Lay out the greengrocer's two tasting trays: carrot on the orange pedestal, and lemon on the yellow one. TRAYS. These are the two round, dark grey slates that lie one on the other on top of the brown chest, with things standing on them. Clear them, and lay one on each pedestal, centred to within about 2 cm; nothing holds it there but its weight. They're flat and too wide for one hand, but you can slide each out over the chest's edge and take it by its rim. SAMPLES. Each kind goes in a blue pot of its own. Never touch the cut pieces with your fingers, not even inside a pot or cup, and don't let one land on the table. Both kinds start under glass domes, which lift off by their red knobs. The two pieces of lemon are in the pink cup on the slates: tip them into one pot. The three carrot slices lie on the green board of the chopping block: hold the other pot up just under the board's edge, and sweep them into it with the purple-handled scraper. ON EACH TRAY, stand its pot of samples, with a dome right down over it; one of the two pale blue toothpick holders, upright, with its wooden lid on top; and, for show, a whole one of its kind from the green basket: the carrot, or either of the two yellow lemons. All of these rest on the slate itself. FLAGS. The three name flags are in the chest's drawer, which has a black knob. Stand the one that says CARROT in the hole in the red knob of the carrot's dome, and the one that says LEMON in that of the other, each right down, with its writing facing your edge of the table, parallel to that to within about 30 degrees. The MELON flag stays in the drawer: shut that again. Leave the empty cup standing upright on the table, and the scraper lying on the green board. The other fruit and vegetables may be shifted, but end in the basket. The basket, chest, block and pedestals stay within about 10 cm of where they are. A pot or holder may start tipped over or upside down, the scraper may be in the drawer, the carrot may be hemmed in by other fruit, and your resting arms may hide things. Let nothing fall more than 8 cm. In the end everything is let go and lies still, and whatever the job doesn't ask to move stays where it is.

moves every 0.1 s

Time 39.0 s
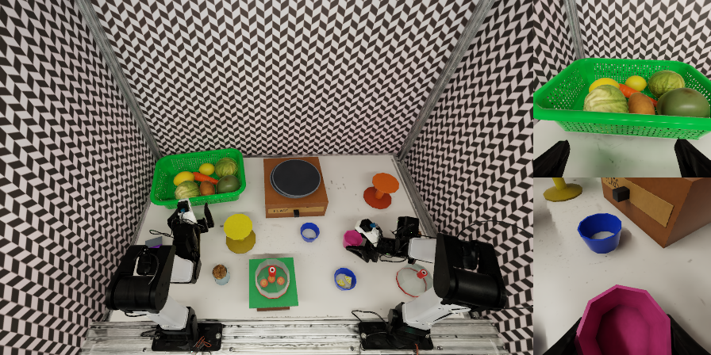C551 R572714347427552544552500585064 L433690369477516596597498523094

R500512502
R499513502
R499509502
R499506502
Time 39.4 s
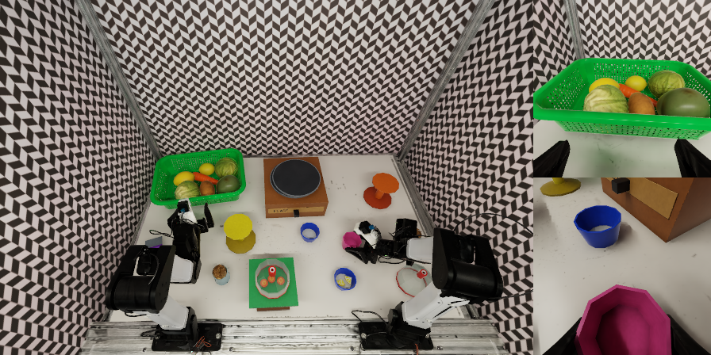C551 R572717347427552545552500585064 L433690369477516596597498523094

R499503502
R499502501
R499503500
R499503500
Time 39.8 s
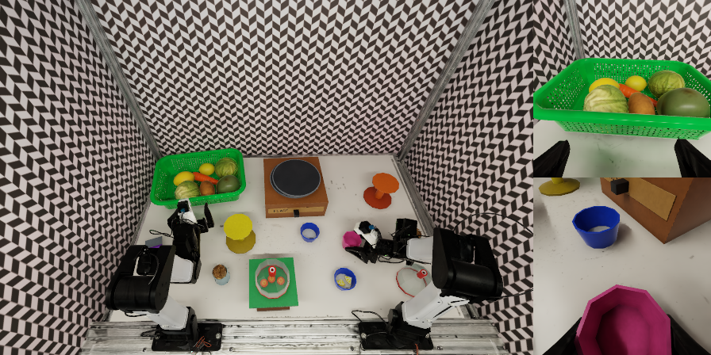C551 R572717348427551545552499585064 L433690369477516596597498523094

R499503500
hold
hold
hold
